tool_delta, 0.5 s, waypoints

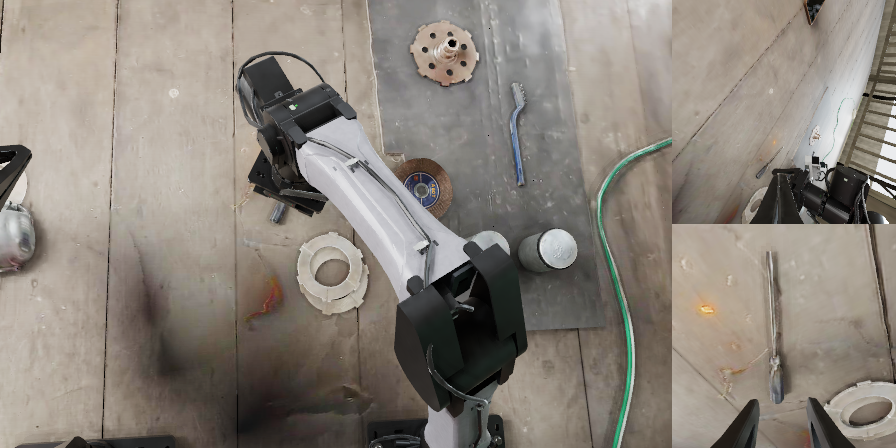R 41 724 181, 0 100 -4, 92 -1 -40, 38. L -262 582 177, 44 58 68, 32 -81 49, 0. Camera 767, 14 97 19, 99 -15 0

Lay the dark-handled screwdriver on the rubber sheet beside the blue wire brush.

R501493548500502500492 L500500500500500500500
